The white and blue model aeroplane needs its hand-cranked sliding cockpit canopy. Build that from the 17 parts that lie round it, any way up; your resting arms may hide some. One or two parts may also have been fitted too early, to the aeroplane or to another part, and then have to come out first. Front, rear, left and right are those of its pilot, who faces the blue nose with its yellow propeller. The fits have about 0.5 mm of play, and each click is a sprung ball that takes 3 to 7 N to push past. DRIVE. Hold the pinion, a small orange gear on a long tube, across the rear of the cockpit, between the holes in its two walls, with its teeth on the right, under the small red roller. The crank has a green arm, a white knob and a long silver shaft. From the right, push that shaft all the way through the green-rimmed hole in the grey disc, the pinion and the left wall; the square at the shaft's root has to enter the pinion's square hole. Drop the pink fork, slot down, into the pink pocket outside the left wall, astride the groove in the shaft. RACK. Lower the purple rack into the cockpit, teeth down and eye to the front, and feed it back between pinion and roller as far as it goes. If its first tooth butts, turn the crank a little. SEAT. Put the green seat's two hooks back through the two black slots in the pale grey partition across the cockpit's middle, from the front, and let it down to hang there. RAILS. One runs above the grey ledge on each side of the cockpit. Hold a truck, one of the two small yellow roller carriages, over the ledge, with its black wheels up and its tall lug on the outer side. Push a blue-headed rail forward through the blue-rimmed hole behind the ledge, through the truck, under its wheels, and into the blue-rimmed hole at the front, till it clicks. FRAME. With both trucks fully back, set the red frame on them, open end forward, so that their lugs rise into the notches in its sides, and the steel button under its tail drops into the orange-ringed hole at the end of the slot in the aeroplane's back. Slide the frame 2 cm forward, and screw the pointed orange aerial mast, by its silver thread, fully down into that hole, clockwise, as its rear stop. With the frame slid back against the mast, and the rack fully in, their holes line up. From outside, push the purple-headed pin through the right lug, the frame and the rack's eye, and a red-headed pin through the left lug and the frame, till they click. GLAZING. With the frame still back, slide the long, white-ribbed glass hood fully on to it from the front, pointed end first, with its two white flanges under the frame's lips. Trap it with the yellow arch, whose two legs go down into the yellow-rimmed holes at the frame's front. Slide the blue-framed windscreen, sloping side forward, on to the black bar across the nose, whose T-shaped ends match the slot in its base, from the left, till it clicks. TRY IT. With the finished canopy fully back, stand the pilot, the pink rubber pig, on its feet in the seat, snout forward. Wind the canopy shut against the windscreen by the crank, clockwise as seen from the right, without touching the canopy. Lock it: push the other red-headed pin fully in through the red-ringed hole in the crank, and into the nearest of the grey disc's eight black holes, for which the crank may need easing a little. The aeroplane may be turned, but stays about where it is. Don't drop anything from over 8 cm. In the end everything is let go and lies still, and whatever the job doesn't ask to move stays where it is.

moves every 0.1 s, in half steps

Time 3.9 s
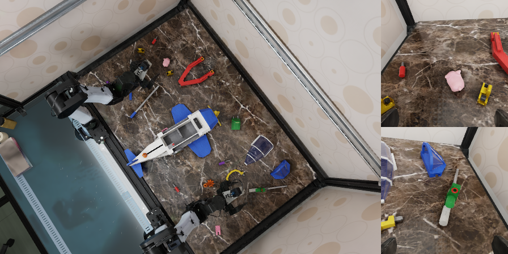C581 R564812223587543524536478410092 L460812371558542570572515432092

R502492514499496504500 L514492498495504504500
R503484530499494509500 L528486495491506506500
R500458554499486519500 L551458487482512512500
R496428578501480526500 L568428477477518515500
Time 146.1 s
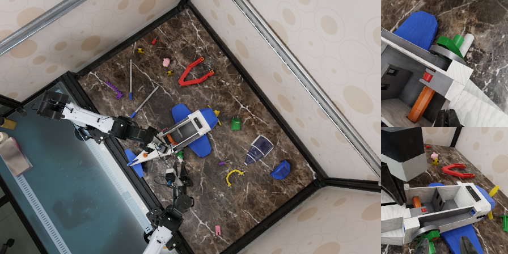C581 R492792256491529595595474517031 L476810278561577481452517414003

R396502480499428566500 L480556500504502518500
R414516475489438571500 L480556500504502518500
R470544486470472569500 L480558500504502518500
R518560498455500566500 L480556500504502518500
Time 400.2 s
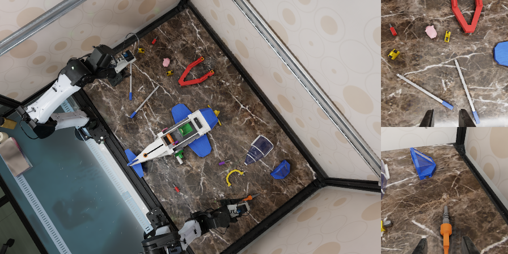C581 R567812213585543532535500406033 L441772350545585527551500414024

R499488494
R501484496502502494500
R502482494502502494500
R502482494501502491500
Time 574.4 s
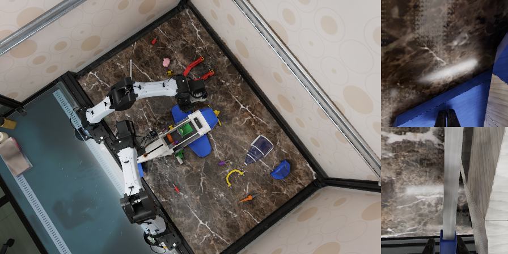C581 R445817275500600501553501415019 L502832321507594467539467414002

R505492493 L503574472499508504500
R502494494 L503574472499506504500
R501498496 L503574472499506504500
L503574472499506504500
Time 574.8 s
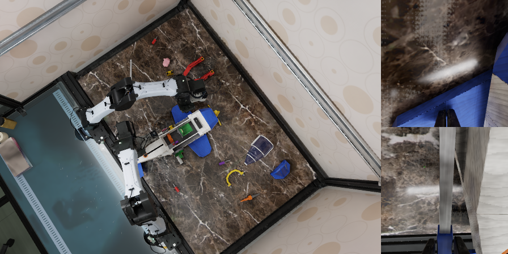C581 R445816274500600502553502415019 L502832321507594467539467414002

R500504497 L503574472499508504500
R500504497 L503574472499508504500
L503574472499508504500
L503574472499506504500
L503574472499506504500
L503574472499506504500
L503574472499508504500
L503574472499508504500
L503574472499508504500
L503574472499506504500
R500500500498500499481 L503574472499506504500
R500500500498500499481 L503574472499506504500
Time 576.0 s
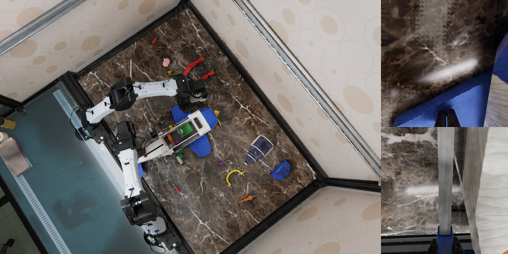C581 R445816274500600502553501415012 L502832321507594467539467414002

R500500500498500499489 L503574472499508504500
R500500500498500499489 L503574472499508504500
R500500500500500500489 L503574472499506504500
L503574472499506504500
L503574472499506504500
L503574472499508504500
L503574472499508504500
L503574472499508504500
L503574472499506504500
L503574472499506504500
L503574472499506504500
R504500505 L503574472499508504500
R509500509500500497490 L503574472499508504500
R512500511501502496490 L503574472499506504500
R516498516502502494490 L503574472499506504500
R520498520503502492490 L503574472499506504500
R520498520503502492490 L503574472499508504500
R523500524506502492490 L503574472499508504500
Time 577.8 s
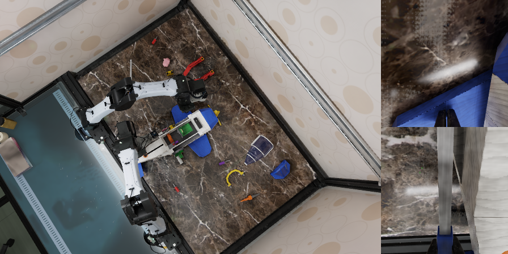C581 R446816274500600502552501415012 L502832321507594467539467414002

R526500526505502489490 L503574472499508504500
R531500529505504489490 L503574472499506504500
R533500533507504487490 L503574472498506506500
R529500528507502487490 L503574472499506504500
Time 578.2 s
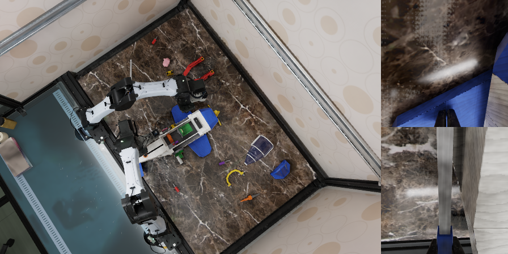C581 R448816276502600502552501414012 L502832321507594467539467414002

R527500527508502489490 L503574472499508504500
R529500528508502489490 L503574472499508504500
R531500529508502489490 L503574472499506504500
R532502531508502489490 L503574472499506504500
